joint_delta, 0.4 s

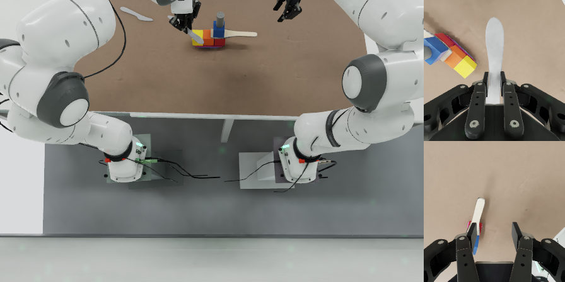R joints -9 -9 16 -122 23 110 74, 483 -252 227, -7 31 -95, -97 -25 -1, 52. L joints -18 -13 -22 -120 -4 109 99, 400 103 245, 0 1 -100, -73 69 0, 21. Camera -216 12 1028, 22 -1 -97, 1 -100 1

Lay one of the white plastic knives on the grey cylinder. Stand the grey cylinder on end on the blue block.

R500489495493492493511499 L500500500500500500500480
